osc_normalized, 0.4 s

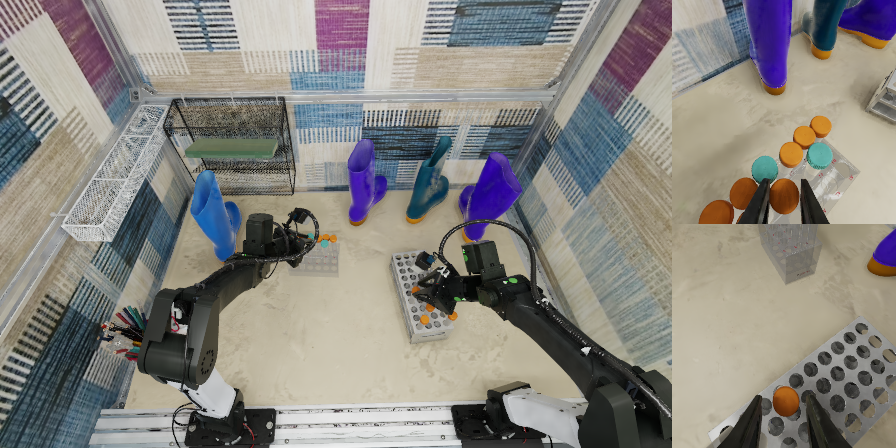R 268 -150 142, 36 62 -70, 87 -50 0, 33. L 427 137 141, 61 -62 -49, -71 -71 1, 20. Camera -114 60 889, 62 0 -78, -2 -100 -1

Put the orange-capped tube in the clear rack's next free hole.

[0.001, 0.000, 0.000, 0.000, 0.000, 0.000, 0.28, -0.001, -0.001, 0.005, 0.000, 0.000, 0.000, 0.60]
